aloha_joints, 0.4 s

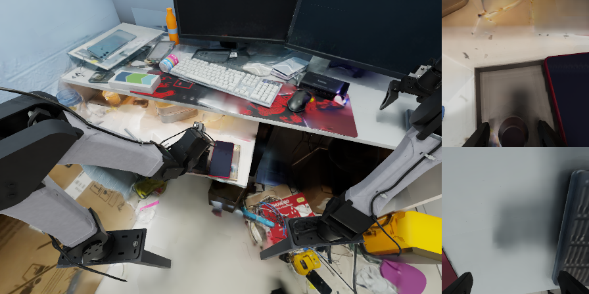R joints -43 114 120 -90 1 -11, 287 -579 211, 8 -6 -100, -53 -85 1, 88. L joints -53 97 38 9 -23 -25, 281 53 33, 66 -23 -71, -34 -94 -1, 51. Camera -89 14 578, 59 -7 -81, -7 -100 3
[-0.927, 1.701, 0.662, 0.157, -0.393, -0.442, 0.55, -0.757, 1.997, 2.097, -1.562, 0.010, -0.194, 0.95]

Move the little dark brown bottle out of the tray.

[-0.930, 1.704, 0.667, 0.154, -0.392, -0.442, 0.09, -0.757, 1.997, 2.097, -1.562, 0.010, -0.194, 0.95]
